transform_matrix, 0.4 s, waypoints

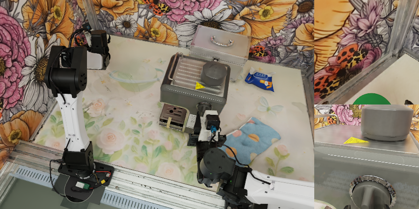R 200 -59 231, 98 20 -1, 20 -98 2, 31. L 537 501 108, 65 68 -33, 73 -68 3, 71. Camera -130 11 771, 52 12 -84, 25 -97 1
right matrix: 0.003 0.198 0.980 0.200 0.021 -0.980 0.198 -0.059 1.000 0.020 -0.008 0.231; gripper: 0.031
left matrix: 0.208 0.730 0.651 0.537 0.258 -0.683 0.683 0.501 0.943 0.026 -0.331 0.108; gripper: 0.071

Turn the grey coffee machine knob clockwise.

right matrix: 0.004 0.184 0.983 0.209 0.018 -0.983 0.184 -0.056 1.000 0.017 -0.007 0.230; gripper: 0.014
left matrix: 0.254 0.707 0.660 0.541 0.249 -0.708 0.661 0.500 0.935 -0.004 -0.356 0.101; gripper: 0.066
